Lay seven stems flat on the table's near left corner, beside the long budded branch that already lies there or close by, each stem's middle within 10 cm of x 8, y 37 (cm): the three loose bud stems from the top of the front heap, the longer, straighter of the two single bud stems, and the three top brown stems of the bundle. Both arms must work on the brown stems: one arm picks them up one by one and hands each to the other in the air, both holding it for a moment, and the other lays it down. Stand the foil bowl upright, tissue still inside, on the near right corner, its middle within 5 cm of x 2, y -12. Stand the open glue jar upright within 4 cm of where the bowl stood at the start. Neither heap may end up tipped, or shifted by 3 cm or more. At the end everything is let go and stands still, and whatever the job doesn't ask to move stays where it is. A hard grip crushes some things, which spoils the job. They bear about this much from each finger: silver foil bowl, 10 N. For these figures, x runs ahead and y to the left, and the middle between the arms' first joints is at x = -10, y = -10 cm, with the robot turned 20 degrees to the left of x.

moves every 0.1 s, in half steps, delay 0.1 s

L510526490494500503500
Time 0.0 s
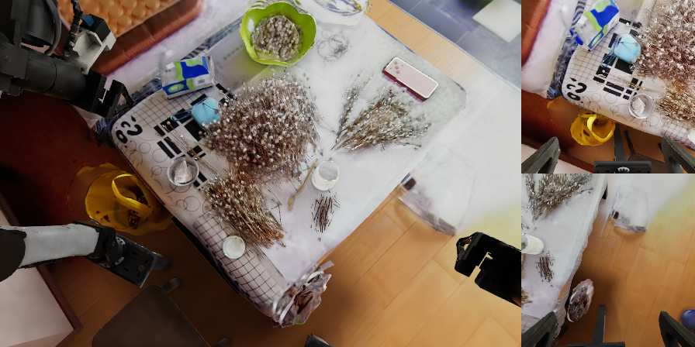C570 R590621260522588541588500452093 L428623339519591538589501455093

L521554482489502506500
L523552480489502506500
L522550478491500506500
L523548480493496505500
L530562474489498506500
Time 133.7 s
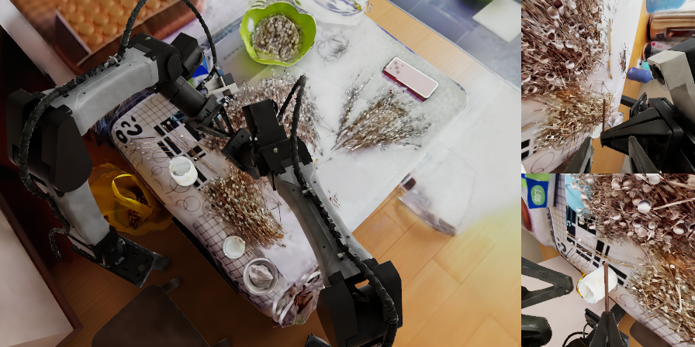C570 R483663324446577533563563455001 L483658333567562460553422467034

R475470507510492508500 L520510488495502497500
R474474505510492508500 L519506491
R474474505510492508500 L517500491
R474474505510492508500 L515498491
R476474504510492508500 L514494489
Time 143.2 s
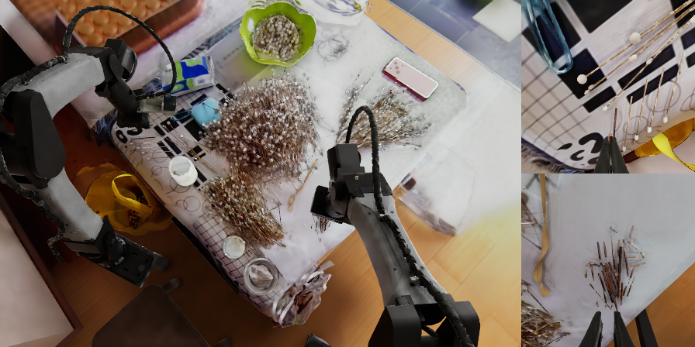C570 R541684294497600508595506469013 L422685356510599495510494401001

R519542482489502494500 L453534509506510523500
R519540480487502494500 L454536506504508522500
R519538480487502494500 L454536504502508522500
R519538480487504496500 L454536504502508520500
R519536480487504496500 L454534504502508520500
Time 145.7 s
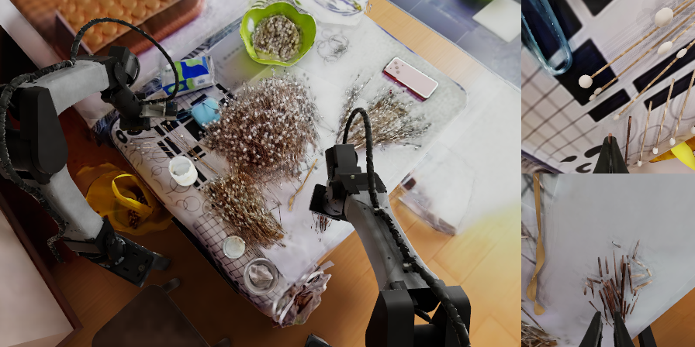C570 R542688296497599510595506469013 L420692357506600498506498400001

R517524472487504496500 L469510499501504514500
R517524472487504496500 L478506502502502512500
R517524472487504496500 L486502502501502508500
R517524472487504496500 L488502502501500508500
R517524472487504496500 L488500502501500508500
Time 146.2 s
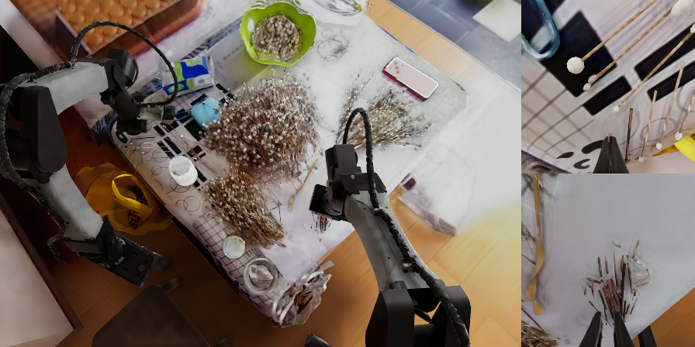C570 R542688296497599510595506469013 L417693357502600498505498400001

R517524472487504496500 L488500502501500506500
R517524472485504497500 L490500502501500506500
R516522475487504496500 L490500502501500506500
R511516480489502496500 L490500502501500506500
R507510482491500497500 L490500502501500506500
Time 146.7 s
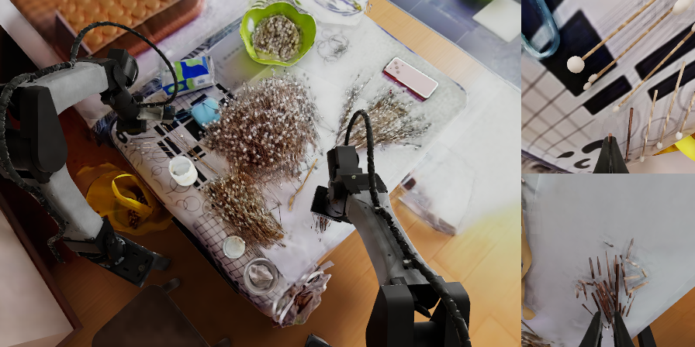C570 R543690295498600507595505468013 L417693357502600498505498400001

R507508482493500497500 L490500502501500506500
R505508483493500497500 L490500502
R505508483493500497500 L494500501
R506506487493500497500 L496500501
R506506487493500497500
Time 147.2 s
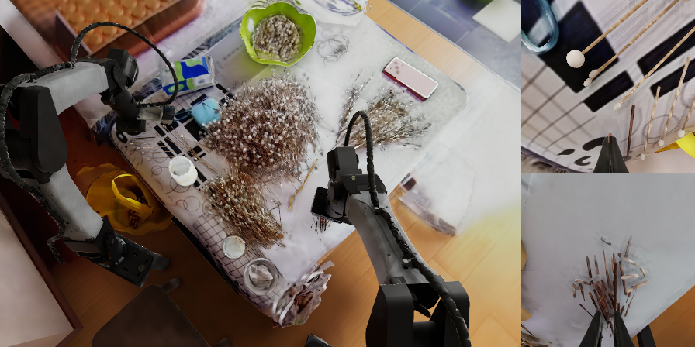C570 R543691295498600507595504468013 L416693357500600498505498400001

R506506487493500497500
R508510486493500497506
R511514484491500497506
R511516484491500497500
R511520482489500498500
R507522481489500498500
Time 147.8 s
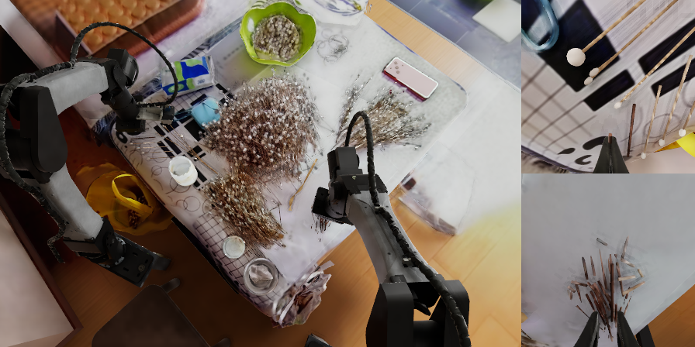C570 R544692294499600506595503468018 L416693357499600498505498400001

R505522481488500500500
R505522481488500500500
R505522481488500500500
R503522483490500500500
R503520483490500500500
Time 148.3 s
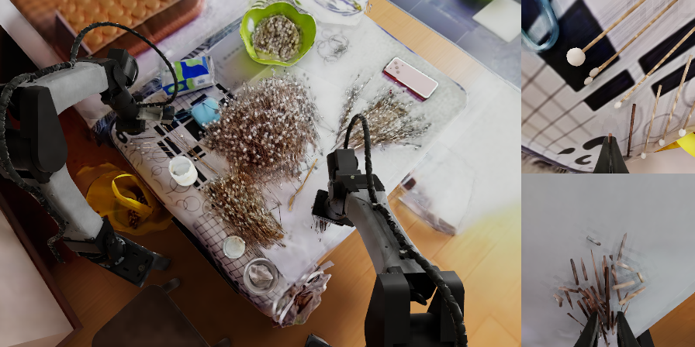C570 R544695293499600502595502468018 L416693357499600498505498400001

R503522481488500500500
R502526479487500498500
R502528477486500499500
R500500500500500500500
R500500500
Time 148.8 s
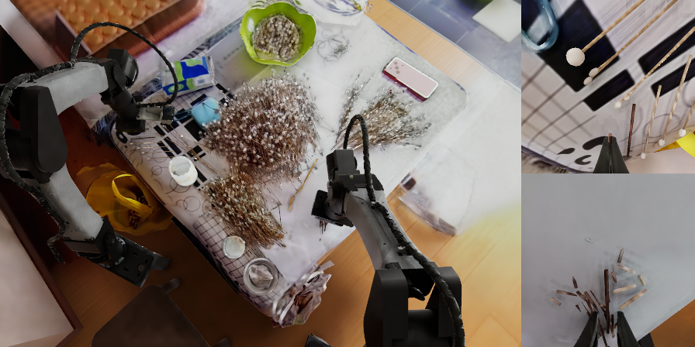C570 R544696293499600501595502468019 L416693357499600498505498400001

R500498498
R500498498
R500496498
R500494498
R500492498
R500490498
R500488498
R500488498
R500488498500500500495 L500500500500500500534
R500488498500500500495 L500500500500500500534
R500488498500500500494 L500500500500500500520
R500490498500500500495
R500490498500500500495
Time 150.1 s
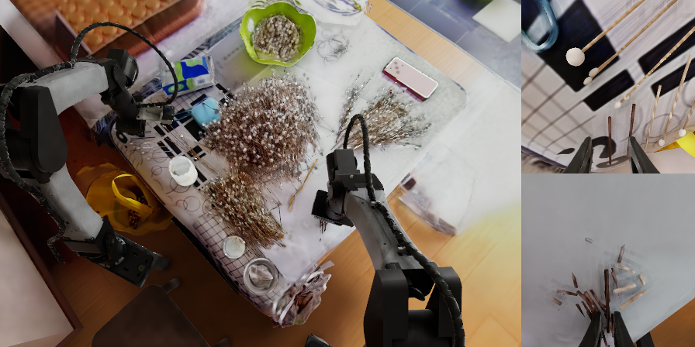C570 R544696293499600501595502468011 L416693357499600498505498400034

R500492498500500500495
R500492498500500500495
R500492500
R500492500
R500492500
